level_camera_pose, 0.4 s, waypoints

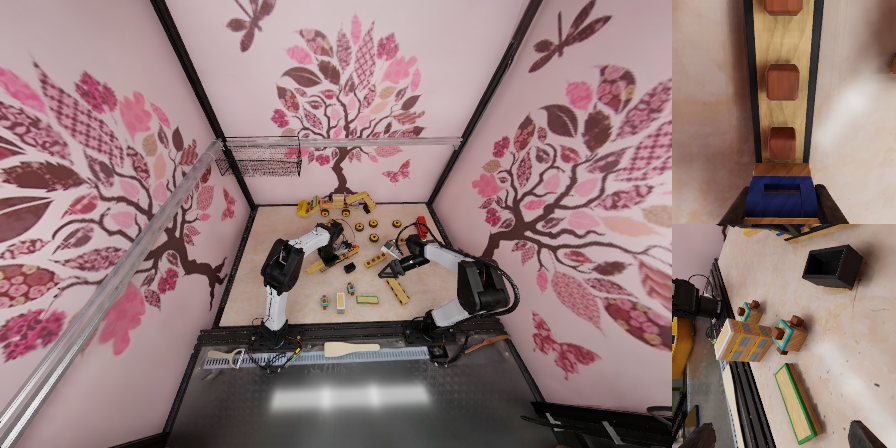R 205 759 358, -85 50 -16, 35 78 52, 74. L -35 830 448, 0 100 -1, 53 -1 -85, 31. Camera 871, 0 77 64, 100 0 0
R551690339415550484535578552074 L491707362500600499553499415031

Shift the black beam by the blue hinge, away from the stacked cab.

L490708364501600501553501415000
